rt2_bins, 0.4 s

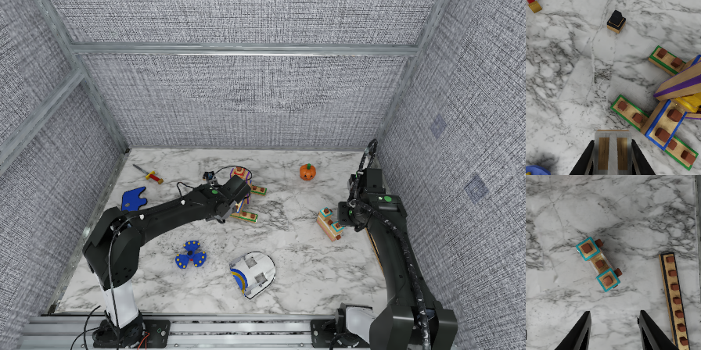R 282 -328 177, 43 -4 -90, -7 -100 1, 44. L 365 92 110, 57 23 -79, 36 -93 -1, 31. Camera -128 -60 869, 64 -1 -77, 0 -100 1

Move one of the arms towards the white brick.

0 128 127 129 127 127 131 133 120 91 121 128 128 110 255
